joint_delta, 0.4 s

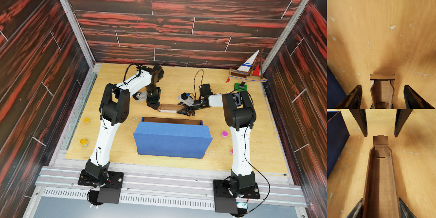R joints 15 135 82 -9 -60 -59, 419 -41 14, -1 89 -45, 100 1 -1, 44. L joints -24 135 115 -67 9 -114, 419 91 48, -2 -16 -99, 100 0 -2, 59. Camera -159 16 883, 55 3 -84, 7 -100 1

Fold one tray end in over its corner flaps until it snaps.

R501501500495502497498 L497498473540521493501
